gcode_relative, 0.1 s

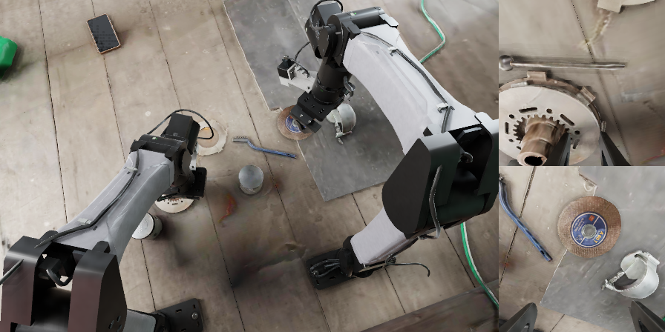R 331 -248 115, -1 0 -100, 51 -86 -1, 91. L 274 85 15, -2 2 -100, -37 -93 -1, 30. Camera 88 -11 688, 29 -9 -95, -30 -95 0

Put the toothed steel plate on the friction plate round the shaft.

T1 G91 G1 X0.0 Y0.0 Z0.0 A0.0 B0.0 C0.0 S91.9
T2 G91 G1 X0.1 Y0.4 Z0.3 A0.0 B0.0 C0.0 S19.0
